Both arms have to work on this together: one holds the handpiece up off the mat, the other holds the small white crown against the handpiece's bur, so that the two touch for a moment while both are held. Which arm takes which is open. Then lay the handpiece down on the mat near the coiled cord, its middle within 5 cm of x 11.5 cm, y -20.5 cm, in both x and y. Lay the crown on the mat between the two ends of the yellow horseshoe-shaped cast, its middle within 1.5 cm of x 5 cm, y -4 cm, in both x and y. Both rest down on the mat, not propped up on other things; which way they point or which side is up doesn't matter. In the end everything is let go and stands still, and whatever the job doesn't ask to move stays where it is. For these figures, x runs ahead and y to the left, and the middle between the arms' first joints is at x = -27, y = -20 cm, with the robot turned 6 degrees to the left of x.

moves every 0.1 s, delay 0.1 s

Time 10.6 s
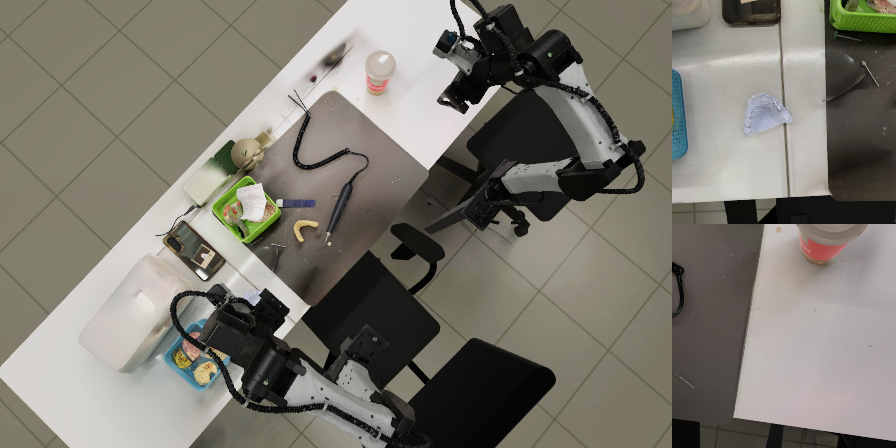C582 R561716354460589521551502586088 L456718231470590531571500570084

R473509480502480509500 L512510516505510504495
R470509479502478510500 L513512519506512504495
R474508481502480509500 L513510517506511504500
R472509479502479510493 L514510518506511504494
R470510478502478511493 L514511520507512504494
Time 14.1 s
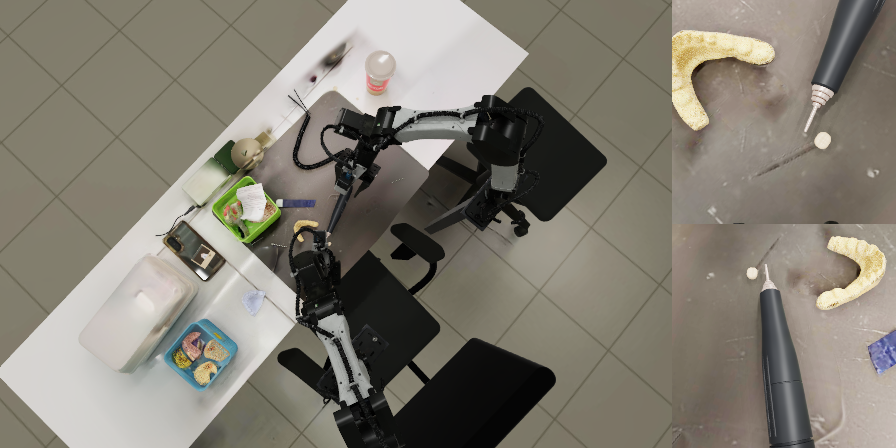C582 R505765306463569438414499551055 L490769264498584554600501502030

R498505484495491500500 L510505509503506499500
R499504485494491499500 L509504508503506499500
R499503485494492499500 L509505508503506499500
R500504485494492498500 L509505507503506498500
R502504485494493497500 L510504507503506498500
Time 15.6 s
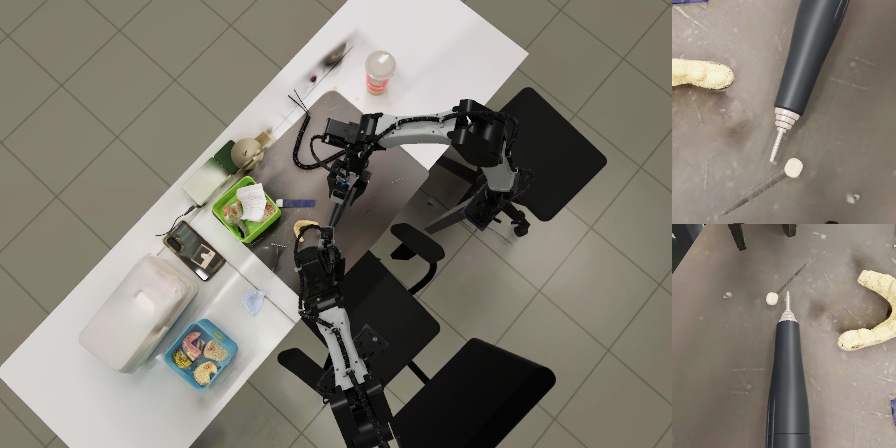C582 R503768300471565430408501539055 L494773267504583556600500493030

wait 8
R498511497
R496519494
R495525492
R495525490
R497522491
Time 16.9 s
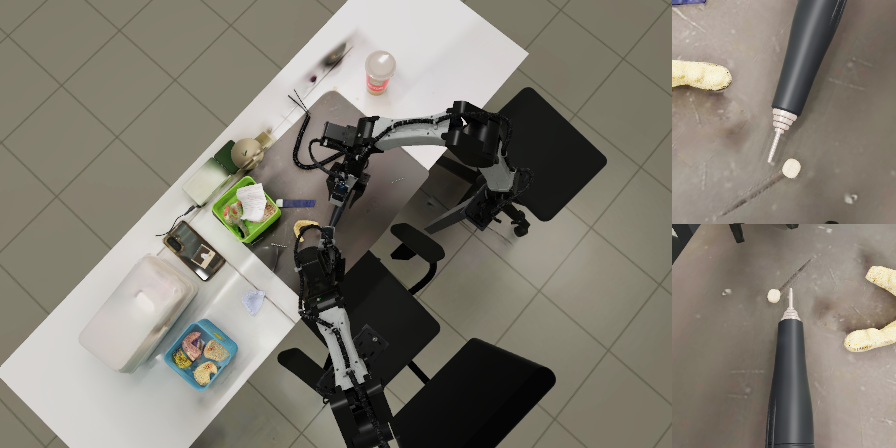C582 R502772298473565429407501537055 L494773267504583556600500493030

R496519494
R497516496
R497515497
R498515496
R499515496
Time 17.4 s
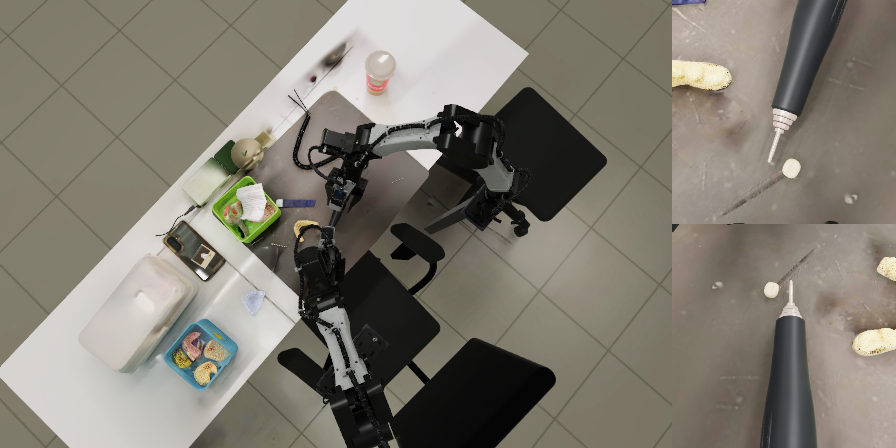C582 R501777297472565429407500537055 L494773267504583556600500493030

R500515495
R500513496
R500510497
R500508498
R501507499
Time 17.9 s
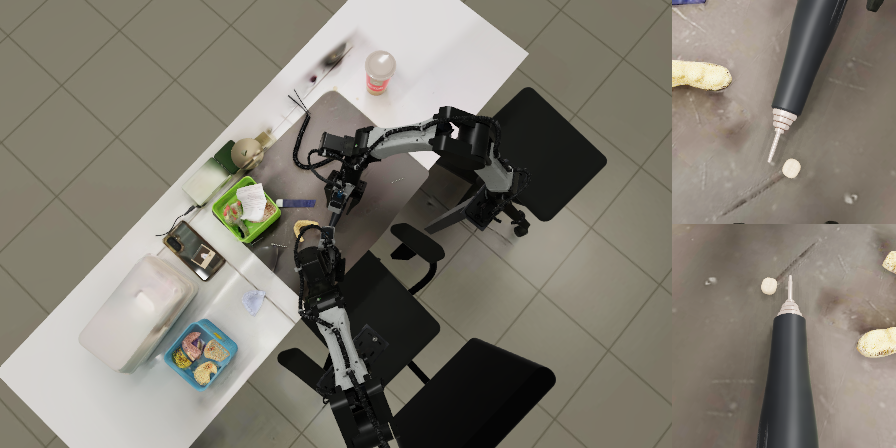C582 R501779296472565429407500537055 L494773267504583556600500493030

R501507499
R502507498
R501506499
R500503499
R499502501
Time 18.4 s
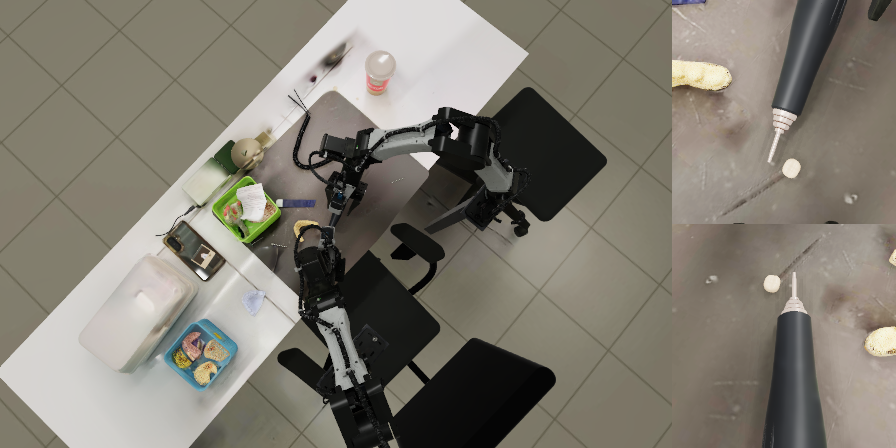C582 R501781295472565429407501538055 L494773267504583556600500493030

R500502502
R500501502
hold
hold
hold
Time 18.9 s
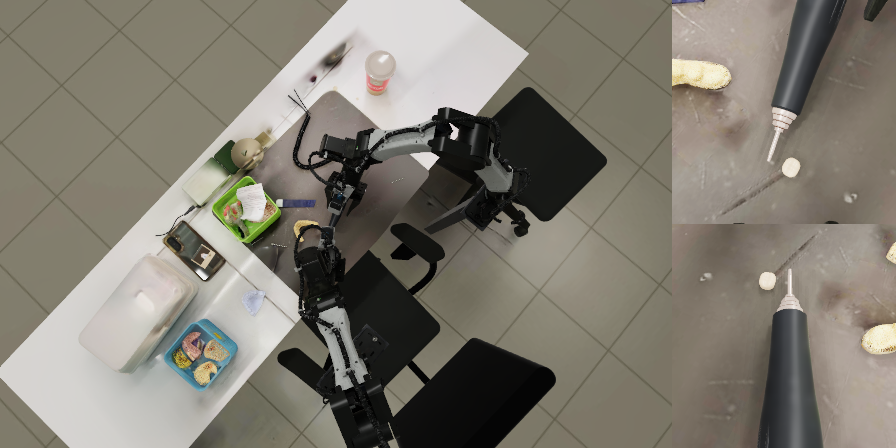C582 R501781295471565430408501539055 L494773267504583556600500493030

R500500500500500500460
R500499500500500500460
R500499500500500500464
R500499500500500500473
R500499500500500500473
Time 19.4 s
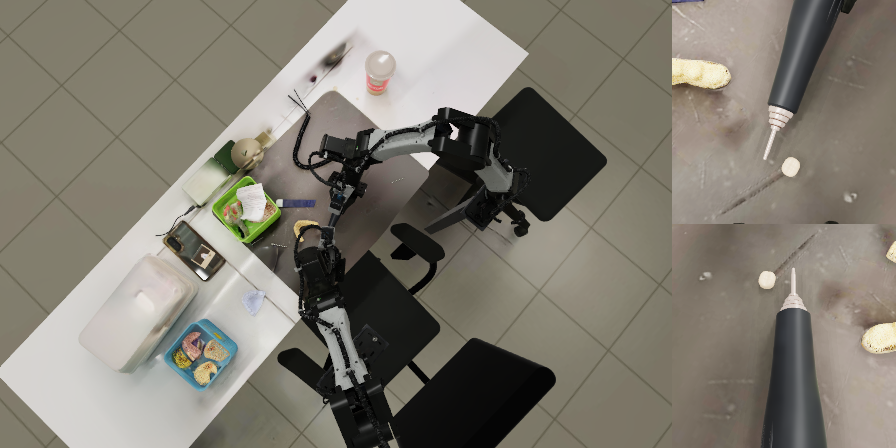C582 R501781295471566430408501539028 L494773267504583556600500493030

R500499500500500500472
R500490500
R500482501
R499474503
R499466505
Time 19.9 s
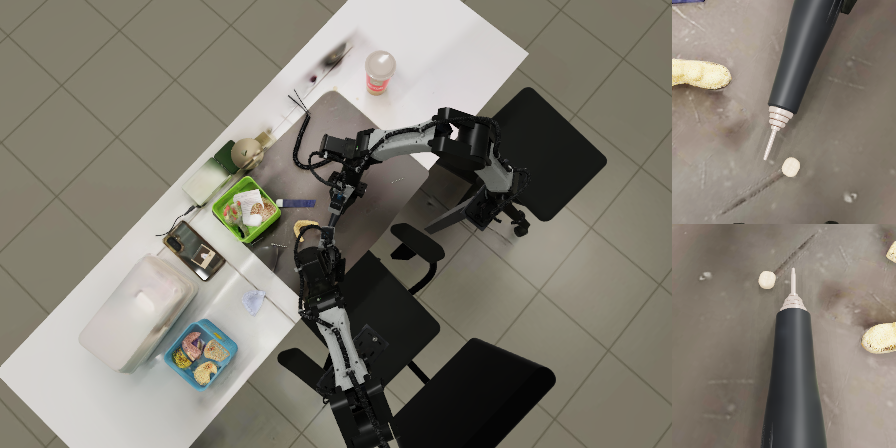C582 R501781295472566430408501539028 L494773267504583556600500493030

R498460512499499502490 L501506505500505501500
R497455517497497504490 L502511510500511501500
R496454522496496506490 L503516513500516500500
R497458522495495507490 L503515517501518500500
R500465517494494506490 L501507521505516500500
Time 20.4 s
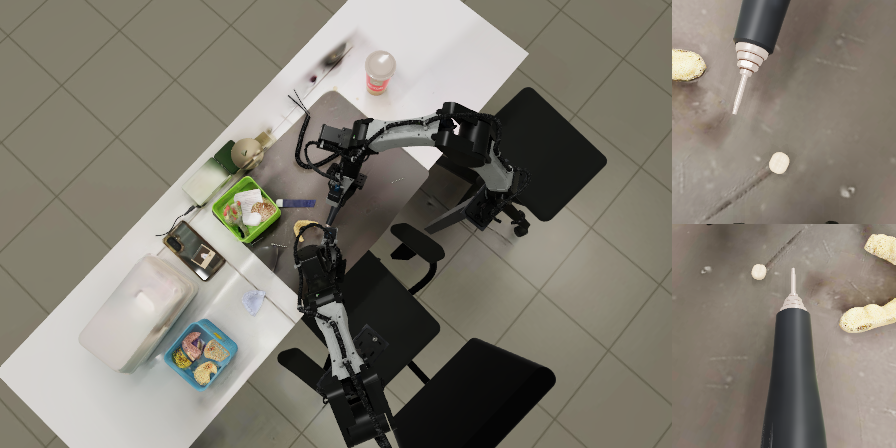C582 R501776301474568431408504539028 L495777266509585551599499484030

R501471511493494506490 L500503522507512500500
R501478507493494505490 L500503519507508500500
R500482506493494505490 L500504516506505500500
R499482506493495505490 L500504515505503500500
R497480506493495506490 L500505514504503499500
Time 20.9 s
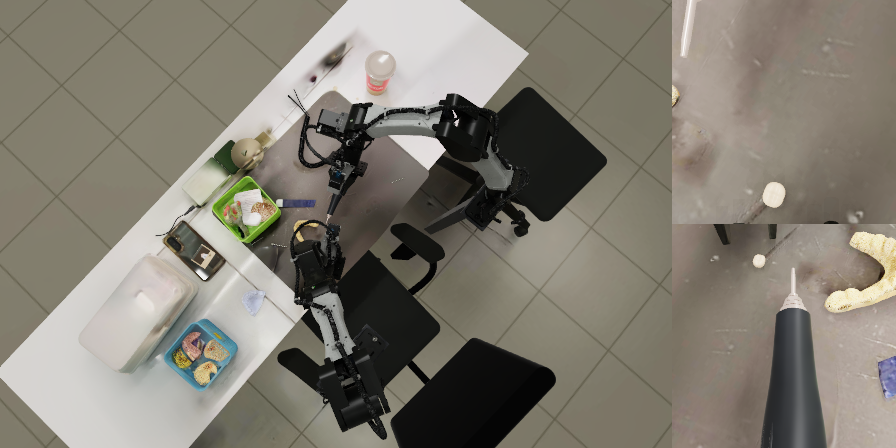C582 R501772307476566429407504535028 L495780270514584552597500475030

R497479506494496507490 L501508512503503499500
R496479505494496507490 L501507512503502499500
R497480502494497507490 L501504512504502499500
R496482500494497507490 L501502510504502499500
R496482499494498507490 L501502509503502499500
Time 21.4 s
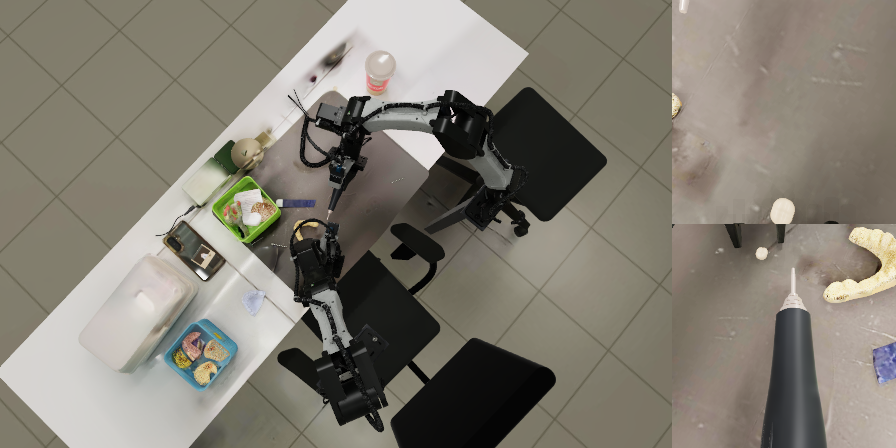C582 R502771310477565428406504534028 L495782271514584552597500475030

R495482499495498506490 L502503508502502499500
R495483499495498506490 L502503507502502499500
R495483499495498506490 L501502506
R495485499495499506490 L501499506
R497489499496499504490 L500498505
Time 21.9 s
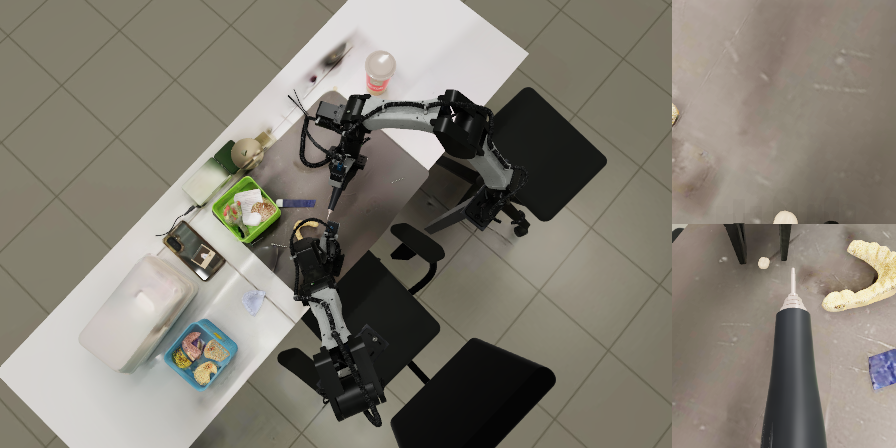C582 R501769310477563426405503532028 L495783272515583553597500474030

R498493498498499503490 L500498503
R498496499 L500498502
R499498499
hold
hold
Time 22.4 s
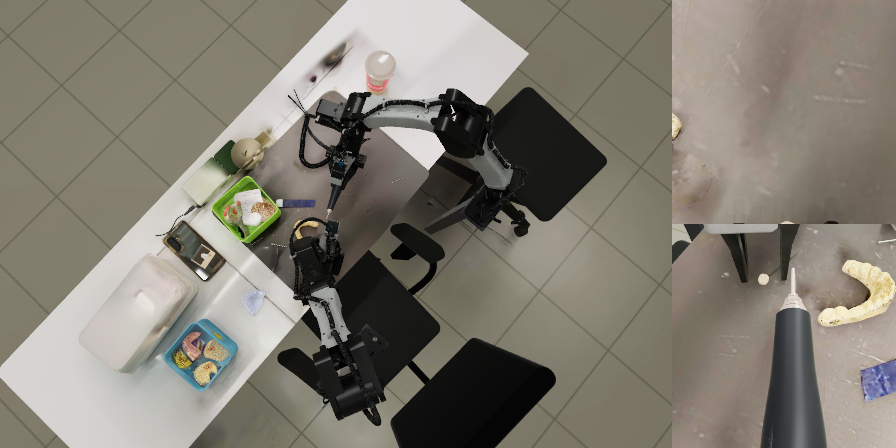C582 R501767309475560424405501532028 L495782273515583554596500473030

hold
hold
L500500499500500500476
L500500499500500500476
L500500499500500500489
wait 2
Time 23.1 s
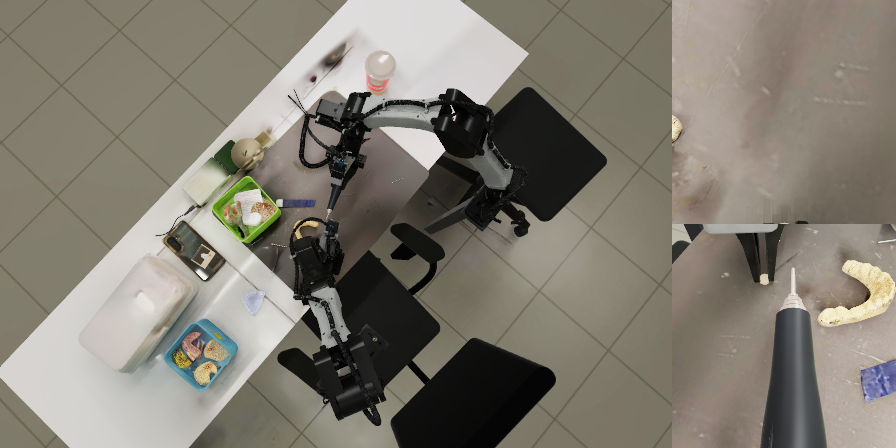C582 R501767309475560424405501532028 L495782273515583554596500473008

hold
L500487501
L499474502
L498462505501499499500
L497456506501498499500
L499471500
L498480500500495496500
L497486500502492495500
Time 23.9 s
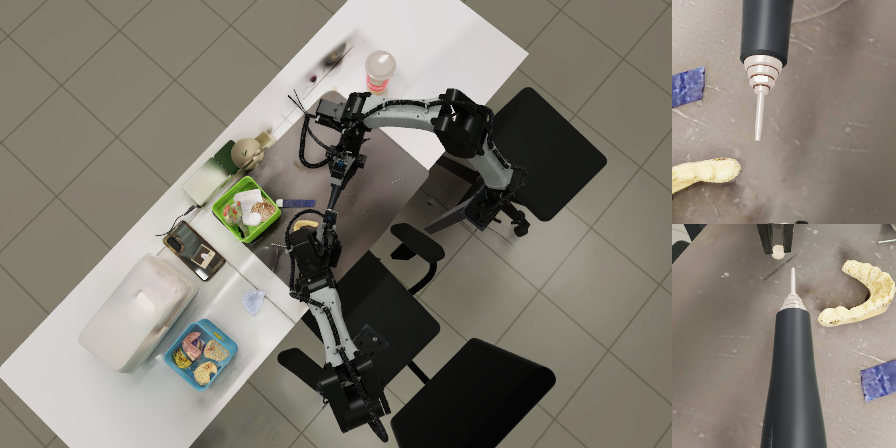C582 R501767309475560424405501532028 L493769278513580559596504473008

L495483504505491495500
L496482506505492496500
L497484510505493497500
L497486513505494498500
L497485516505495498500
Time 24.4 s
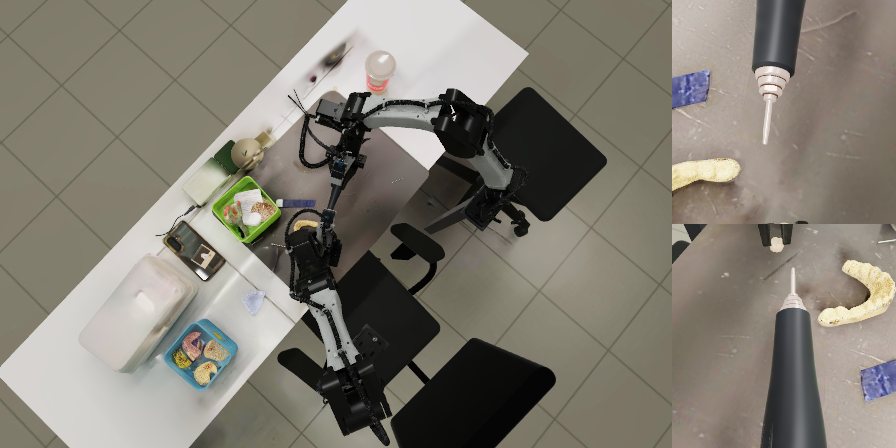C582 R501767309475560424405501532028 L493767279513579560598500478008

L496487516505495499500
L498490516504496499500
L499494514502496499500
L498496514501496499500
L497497512501495499500
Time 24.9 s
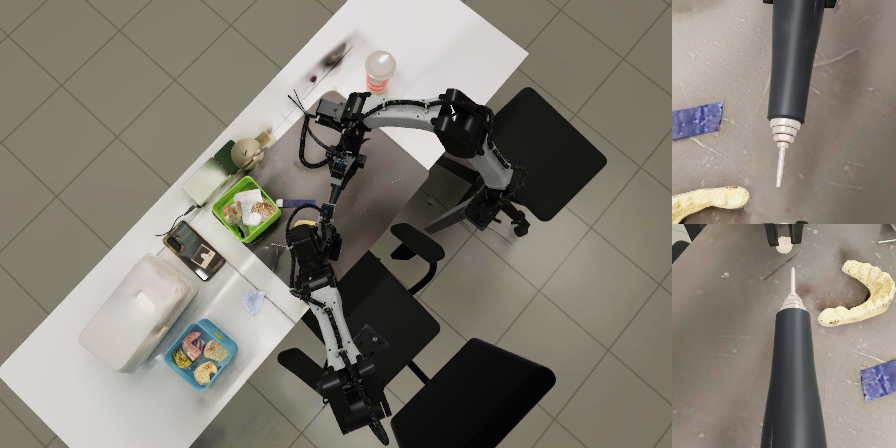C582 R501767309475560424405501532028 L493763283513576564598501479008

L496499508501495499500
L495500505501495500500
L494500505500496500500
L495500504500496500500
L495501504500496500500
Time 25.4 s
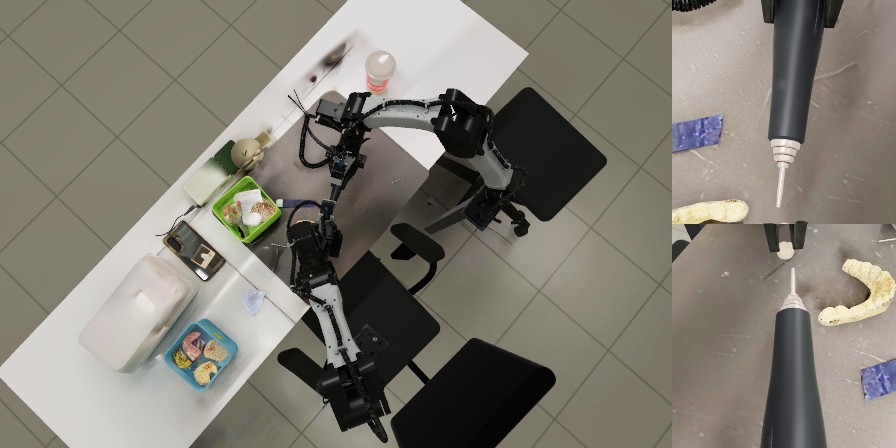C582 R501767309475560424405501532028 L493763285513575564598500480008

L495500503500496500500
L496500503
L497499502
L498499501
hold
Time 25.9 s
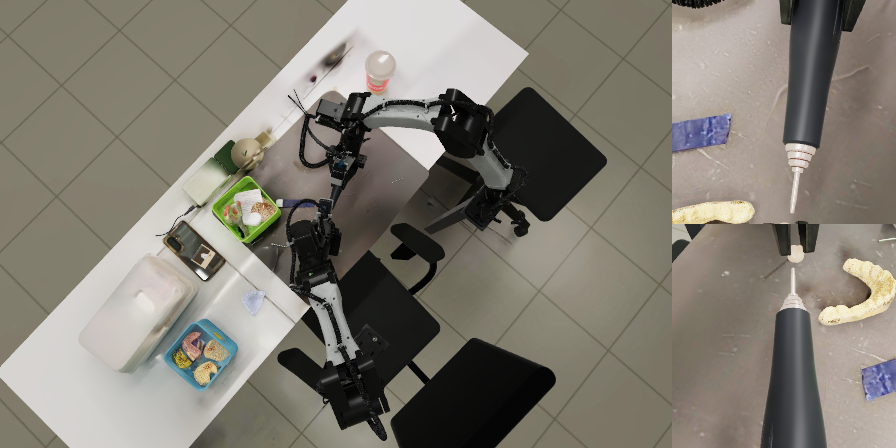C582 R501767309476560424405501532028 L492763286511575565599499483008

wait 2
L503497502
L505494504
L506495507
L505498508
L503503504
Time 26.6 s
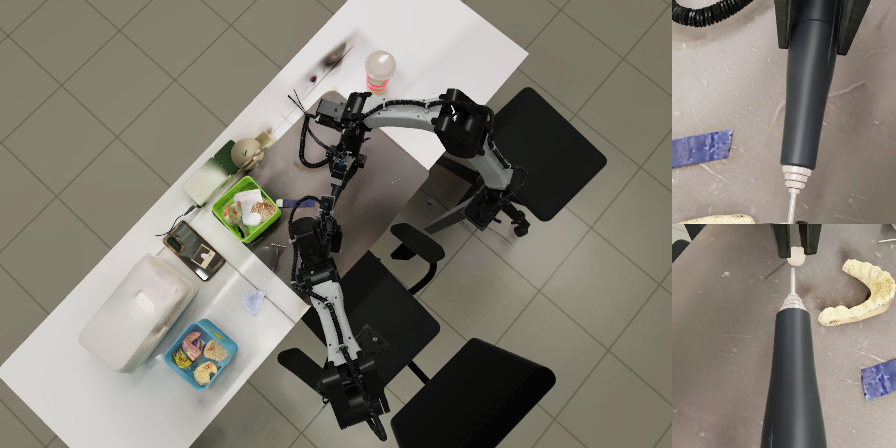C582 R501767309475560424405501532028 L493761289511574566599501483008

L503505503
L503504504
L503502506
L503502507
L503502507
